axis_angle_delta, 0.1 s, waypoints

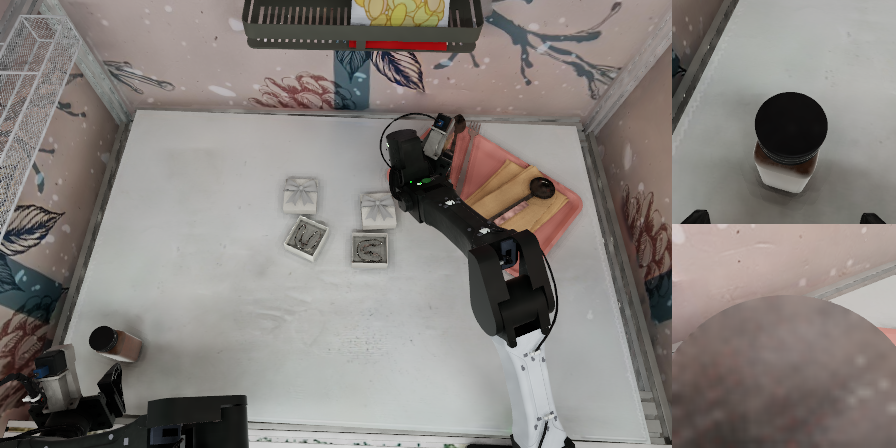R 617 -181 74, 78 -45 -43, -50 -87 1, 44. L 117 423 122, 79 14 -59, 18 -98 1, 71. Camera 34 15 882, 44 2 -90, 3 -100 -1

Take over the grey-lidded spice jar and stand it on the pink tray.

right position: 0.0 0.2 -0.2; rotation: 0.22 0.80 0.55 0.8; gripper: 3.9
left position: 0.0 0.0 0.0; rotation: 0.38 0.06 0.92 0.3; gripper: 7.2
